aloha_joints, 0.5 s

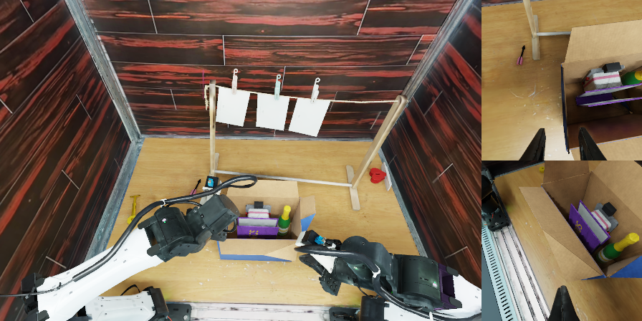R joints 72 42 53 -53 7 5, 103 -98 252, 37 65 -66, 87 -50 0, 0. L joints -57 65 72 -67 -29 -41, 209 133 264, 64 -11 -76, -15 -99 1, 35. Camera -101 53 893, 63 2 -78, 3 -100 0
[-0.993, 1.134, 1.253, -1.164, -0.506, -0.721, 0.38, 1.248, 0.724, 0.929, -0.928, 0.123, 0.090, 0.00]

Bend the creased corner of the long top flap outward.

[-1.011, 1.167, 1.294, -1.193, -0.557, -0.759, 0.38, 1.256, 0.723, 0.929, -0.909, 0.137, 0.098, 0.00]
